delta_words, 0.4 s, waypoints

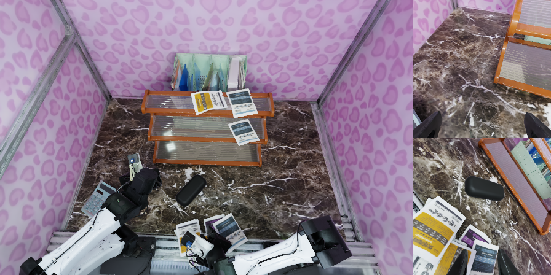R -5 824 131, -27 60 75, 60 -50 62, 34. L -254 823 352, -20 58 79, 97 0 25, 90. Camera 973, -1 85 53, 100 1 0

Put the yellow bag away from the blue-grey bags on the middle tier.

R left 29 down 12 near 49 tipaway 10 ccw 17 tipright 27 open 1 L right 0
